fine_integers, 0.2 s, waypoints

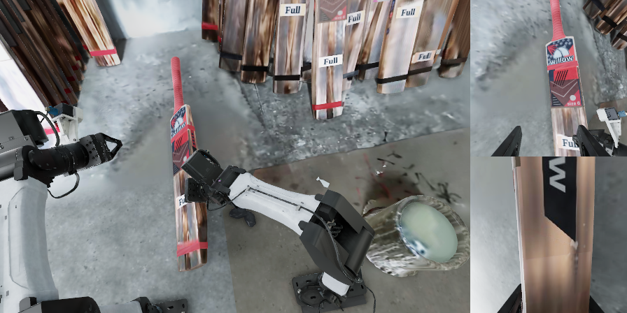R 311 95 76, 22 46 -86, -3 -88 -47, 52. L 407 277 256, 58 -35 -74, -4 -92 40, 58. Camera 65 10 783, 45 -7 -89, -16 -99 0
31149,9510,7624,-26350,1203,-2889,5161,40662,27746,25626,26003,1196,8462,5826

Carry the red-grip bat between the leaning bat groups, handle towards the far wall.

35259,11999,9471,-24847,490,-3290,1248,36786,29813,27103,27620,790,9540,5792
